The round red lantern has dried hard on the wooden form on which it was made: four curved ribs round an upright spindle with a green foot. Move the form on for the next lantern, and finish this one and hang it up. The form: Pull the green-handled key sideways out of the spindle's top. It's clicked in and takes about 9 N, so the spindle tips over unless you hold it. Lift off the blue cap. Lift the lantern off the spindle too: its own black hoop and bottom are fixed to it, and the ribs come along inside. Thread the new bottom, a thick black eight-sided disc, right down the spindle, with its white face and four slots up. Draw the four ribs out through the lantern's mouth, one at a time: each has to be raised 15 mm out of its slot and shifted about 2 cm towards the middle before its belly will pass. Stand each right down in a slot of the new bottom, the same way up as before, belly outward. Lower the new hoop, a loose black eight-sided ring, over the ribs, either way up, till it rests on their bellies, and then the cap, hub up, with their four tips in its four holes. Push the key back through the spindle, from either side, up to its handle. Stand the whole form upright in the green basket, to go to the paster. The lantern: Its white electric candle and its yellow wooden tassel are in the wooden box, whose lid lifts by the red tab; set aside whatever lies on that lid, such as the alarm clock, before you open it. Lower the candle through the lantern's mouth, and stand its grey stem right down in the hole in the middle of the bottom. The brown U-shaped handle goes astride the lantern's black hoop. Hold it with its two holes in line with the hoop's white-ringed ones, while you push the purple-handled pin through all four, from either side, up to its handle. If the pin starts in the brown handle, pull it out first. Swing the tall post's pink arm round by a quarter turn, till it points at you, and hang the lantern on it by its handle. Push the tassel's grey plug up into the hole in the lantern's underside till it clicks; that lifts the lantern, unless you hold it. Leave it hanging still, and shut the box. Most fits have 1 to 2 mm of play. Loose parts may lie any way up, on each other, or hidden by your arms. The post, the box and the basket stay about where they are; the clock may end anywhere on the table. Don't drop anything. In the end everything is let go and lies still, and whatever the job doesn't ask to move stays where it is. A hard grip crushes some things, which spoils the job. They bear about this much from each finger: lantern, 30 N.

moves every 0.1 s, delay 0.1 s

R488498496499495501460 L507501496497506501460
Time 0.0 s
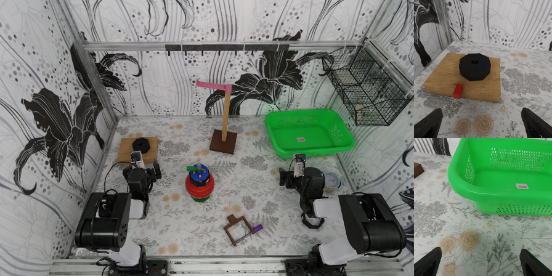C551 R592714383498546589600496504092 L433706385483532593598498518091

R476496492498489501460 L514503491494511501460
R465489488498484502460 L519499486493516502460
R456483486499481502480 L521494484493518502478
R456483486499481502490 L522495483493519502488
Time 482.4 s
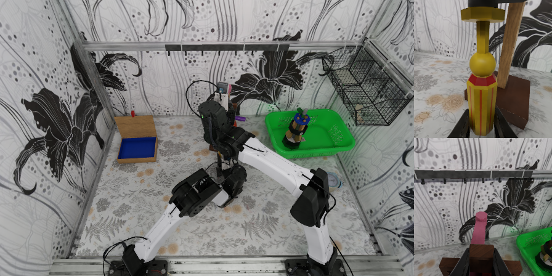C551 R516635407522510597597501477025 L517715404474503596596496526024

L499504501497500505490
L499504501497500504490
L499504501497500504490
L499504501497500504490
L499504501497500504490
L499504500497500504490
L499504500498500504490
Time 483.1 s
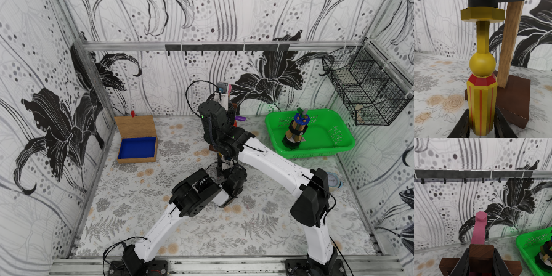C551 R516635407522510597597501477025 L517715404474503596596498526024

L499504500498500503490
L499503500
L499503500
L499503500
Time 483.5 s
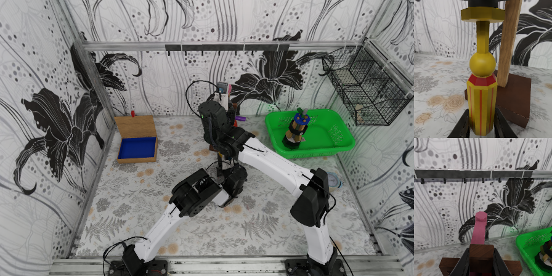C551 R516635407522510597597501477025 L517716404474504596596500526024

L499502500
L499502500
hold
hold
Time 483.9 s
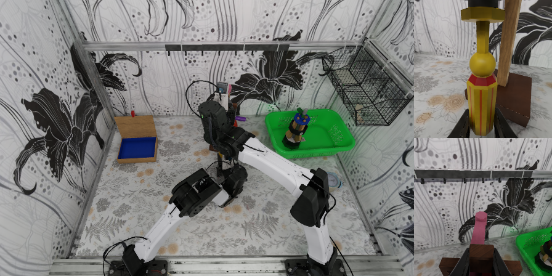C551 R517635407522510597597501477025 L517716404473504596596501527024

hold
L500505500499501500490
L500508500498500499490
L500509500
L501509501497500499490
L501510502
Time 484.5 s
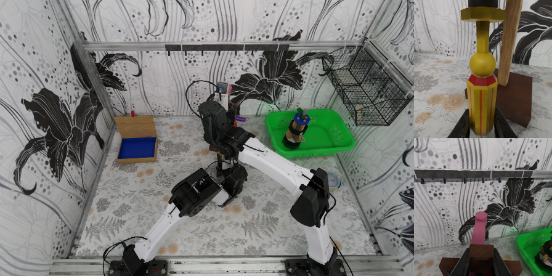C551 R517635407523510597597501477025 L517716405473505596596500527024

L501507502498501501490
L500504502500501502490
L499503502
L499502502501500501490
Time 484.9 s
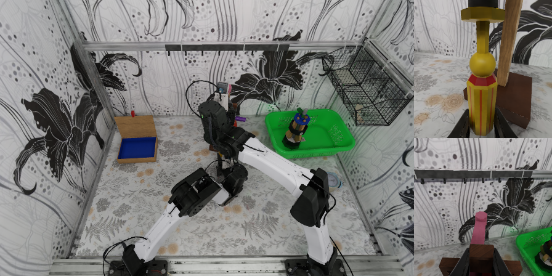C551 R517635407523510597597501477025 L517716405474506596596500526024

L499503501
L500503501
L500503500
L500504500
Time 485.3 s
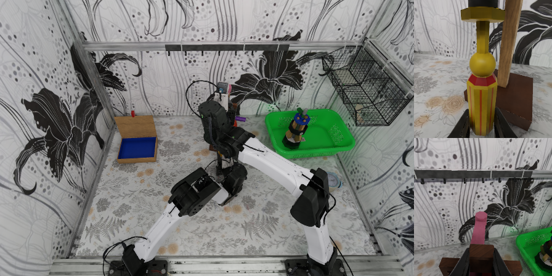C551 R517635407523510597597501477025 L517716406474505596596501526024

L500504500
L500504500
L500505500
L500505500
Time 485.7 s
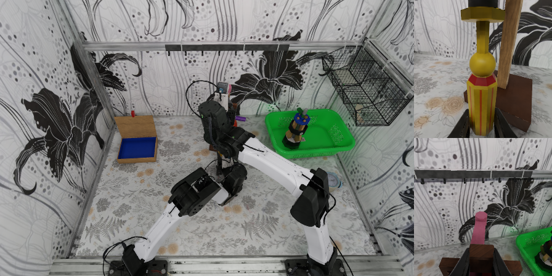C551 R517635407523510597597501477025 L517716406474505596596500526024

L500505500
L500505500
L500505500
L500505500
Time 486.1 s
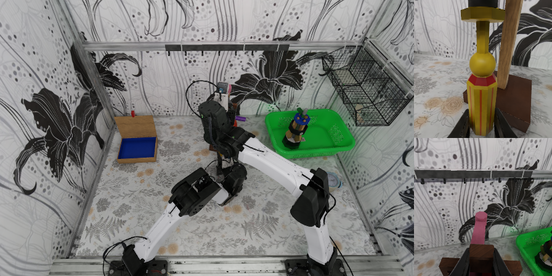C551 R516635407522510597597501477025 L517716406474504596596499526024

L499505499
L499504499
L499503499
L499503499
L499503500
L498503501
L498503502
L498502503
L498502503
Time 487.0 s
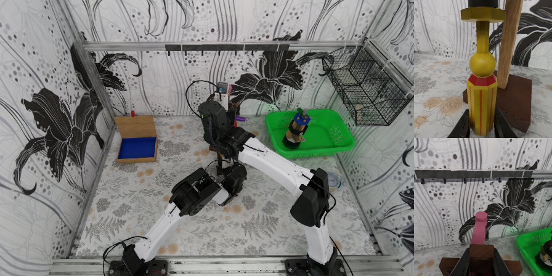C551 R516635407522510597597501477025 L517716406474504596596499526024

L499502503
L500501502
L501501502
L501501501
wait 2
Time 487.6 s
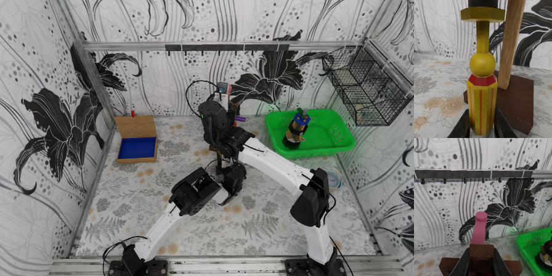C551 R516635407522510597597501477025 L516716407473504596596499527024

hold
hold
hold
hold
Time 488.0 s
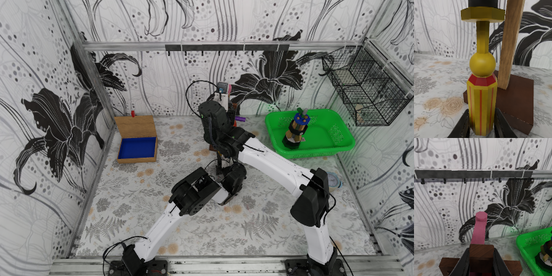C551 R516635407522510597597501477025 L516716407473505596596500527024

hold
L500499500501500501490
L500497500
L500495500
L500494500502500500490
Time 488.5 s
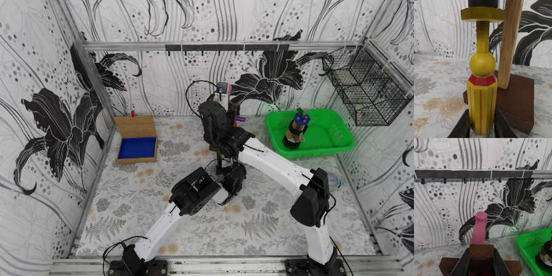C551 R516635407522510597597501477025 L516716407474504596596501526024

L500492500
L500491500503500499490
L500491500504500498490
L500490500504500498490
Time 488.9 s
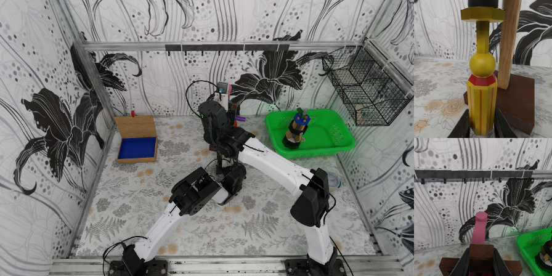C551 R516635407522510597597501477025 L516716407474504596596503526024

L500491499504500498490
L500491499503500497490
L500491499503500497490
L500491499503500497490
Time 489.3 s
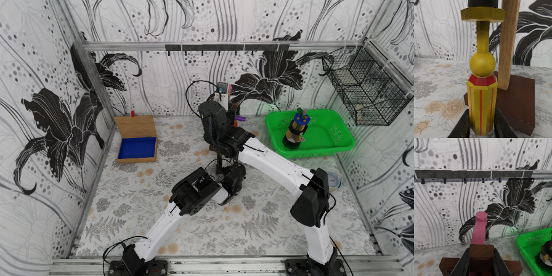C551 R516635407522510597597501477025 L516716407474503596596504526024

L500491499503500497490
L500491499503500496490
L500492499503500496490
L500492499503500497490
L500493499503500497490
L501493499503500497490
L501493499502500497490
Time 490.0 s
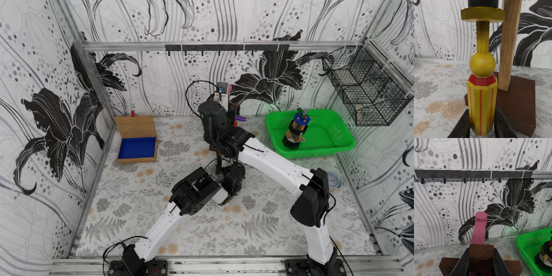C551 R516635407522510597597500477025 L516715407474502596596503526024

L501493500502500498490
L501494500
L501494500
L501494500
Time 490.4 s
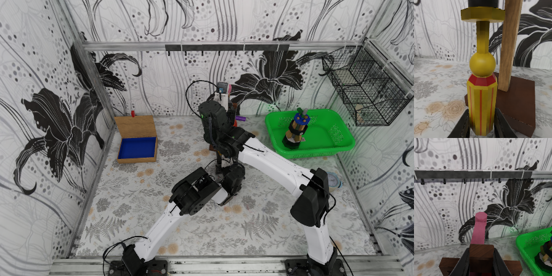C551 R517635407523510597597501477025 L516715407474502596596503526024

L501495500
L501495500
L501496500
L501496500
L501496500
L500496500
L500496501
L500496501
L501496500
L501496500
L500497501
L500497501
L501497501
L501497500
L501497500
L501497501
L501497501
L501497501
L502501498499500499490
L502505495498500498490
L501508494497500498490
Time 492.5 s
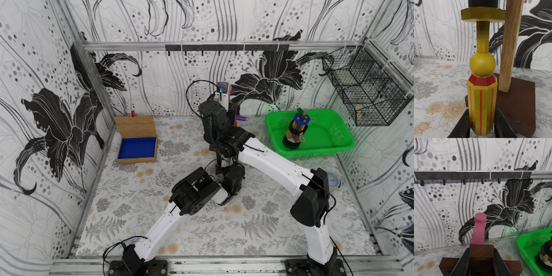C551 R517634407523510597597502477025 L516715407473502596596502527024

L499511493496500499490
L498513492495500500490
L497515491494500501490
L496513492494499502490
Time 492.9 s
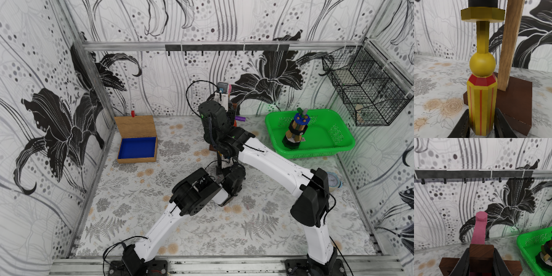C551 R516635407522511597597501478025 L517715406474502597596497526024

L494514492493499504490
L493515492493499505490
L492513493494499506490
L492510496495499506490
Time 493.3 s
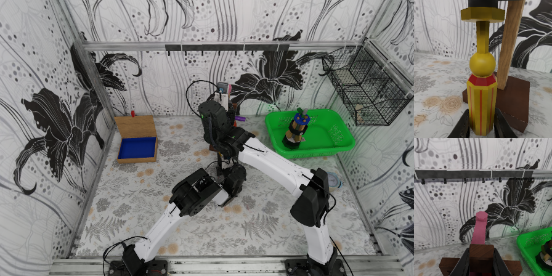C551 R516635407522511597597501478025 L517715405474503597597495526024

L491509498496499507490
L491508498496499506490
L492508498496499506490
L494508497496499505490
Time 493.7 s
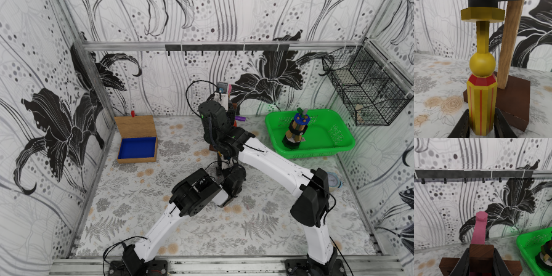C551 R516635407522511597597501478025 L517715405474503597597497526024

L494508497496499505490
L494508497496499504490
L494508497496499504490
L495508497497499504490
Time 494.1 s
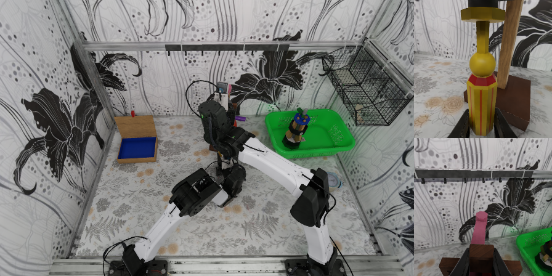C551 R516635407522510597597501478025 L516715405474503597597498526024

L496508498497499503490
L497508499497499503490
L497508499497499503490
L497508499497499503490
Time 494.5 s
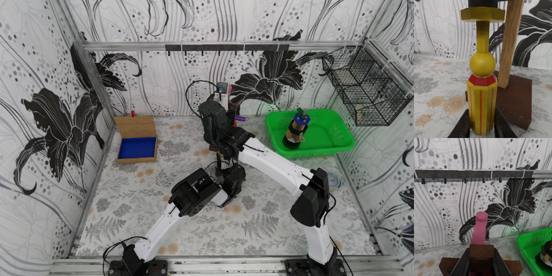C551 R516635407522510597597501478025 L516715405474503597597499526024

L497508499498500502490
L498507499
L499507500
L499506500
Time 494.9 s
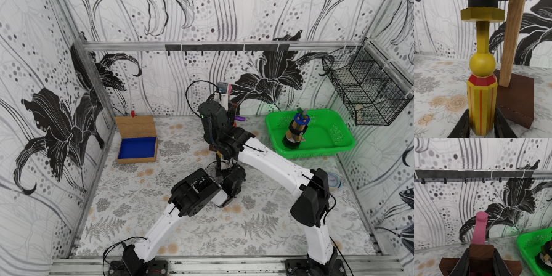C551 R516635407522510597597501478025 L515716404474504596596501526024

L500505500
L500505500
L500505500
L500505500
L500504500
L500504500
L500504500
L500504500
L500504500
L500504500
L500504500
L500503500
L500503500
L500503500
L500503500
L500503500
L500501500
L500499500501500501490
L500498501
L500496500
L500496500
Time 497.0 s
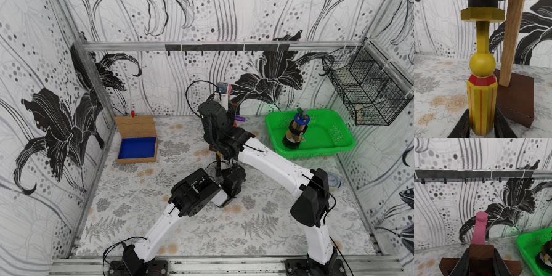C551 R516635407522510597597501478025 L515716404474504596597501526024

L500495501502500500490
L500495501
L500495500
L500496500
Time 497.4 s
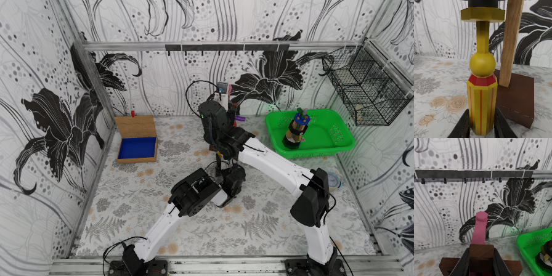C551 R516635407522510597597501478025 L515716404474504596597502526024

L500496500
L500496501
L500497501
L501497501
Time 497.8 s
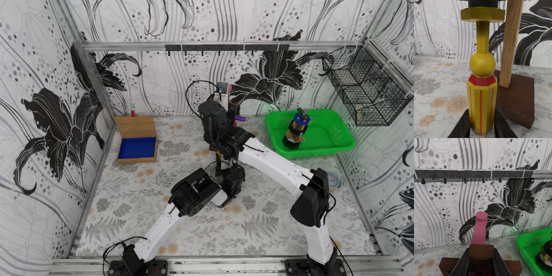C551 R516635407522510597597501478025 L515715404474503596597502526024

L501497500
L501497500
L501497500
L501497500
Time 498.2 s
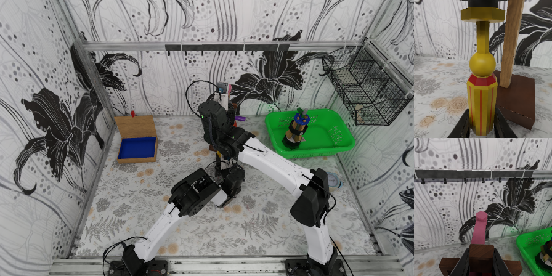C551 R516635407522510597597501478025 L515715404474503596596502526024

L501498500
L501497500
L501498500
L501498500
L502503499499500499490
L502507498497500498490
L502508498497500499490
L503511498496500499490
L504512497495500500490
L503508499496500501490
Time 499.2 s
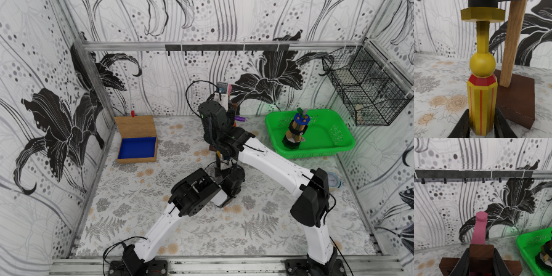C551 R516635407522510597597501478025 L515716404474504596596499526024

L501504501497500503490
L499503502498500504490
L500502502498500504490
L501502501498500504490
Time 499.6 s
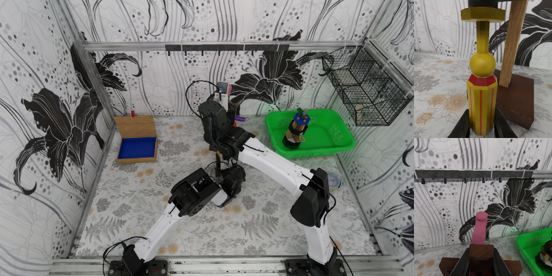C551 R516635407522510597597501478025 L515716404474504596596498526024

L500503501498500503490
L500503501498500503490
L501503501498500503490
L500503501498500503490
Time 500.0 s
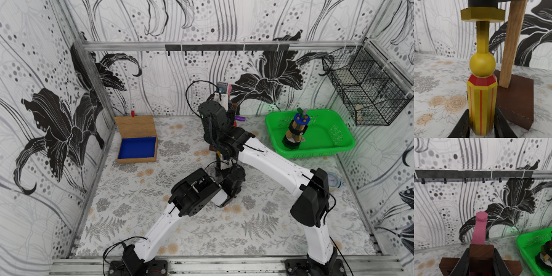C551 R516635407522510597597501478025 L515716404474504596596499526024

L500504501498500503490
L500504501
L500503501
L500503501
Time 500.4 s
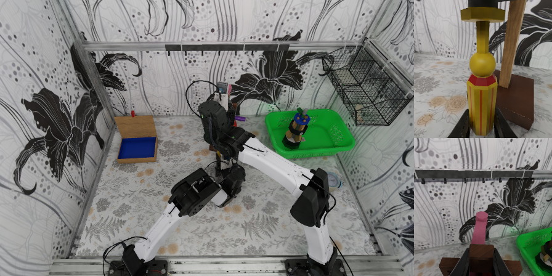C551 R516635407522510597597501478025 L515716405474504596596500526024

L500503501
L500503500
L500502500
L500502500
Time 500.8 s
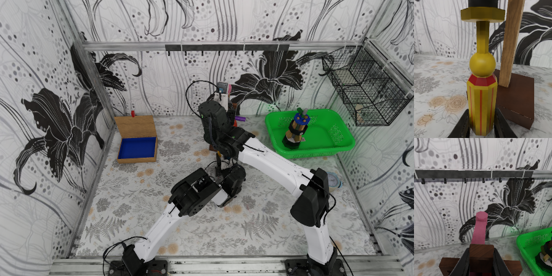C551 R516635407522510597597501478025 L516716405474504596596501526024

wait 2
L501502501
L501501502
L502501503
L502500503
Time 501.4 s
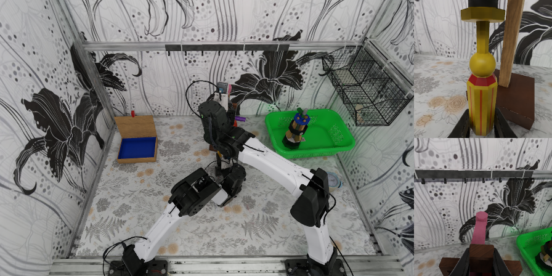C551 R516635407522510597597501478025 L516716405473504596596501526024

L502501502
hold
hold
hold
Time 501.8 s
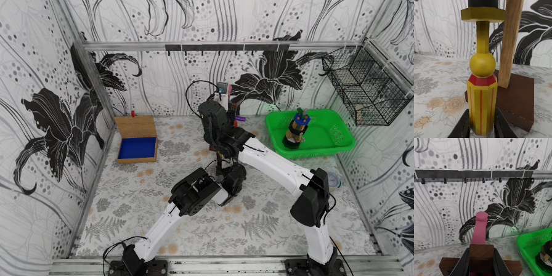C551 R516635407522510597597501478025 L516716406473504596596501527024

L500502500
L501504500
L500506499
L499507499
L498506498
L497506497
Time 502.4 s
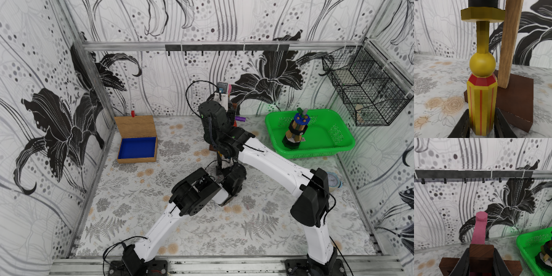C551 R516635407522510597597501478025 L516716406473504596596500527024

L496506497
L494507496
L494507496
L494508496
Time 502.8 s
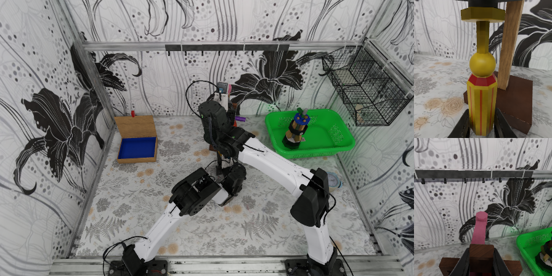C551 R516635407522510597597501478025 L516716406474503596596499526024

L495508496
L495508497
L495508497
L495508496
L496507497
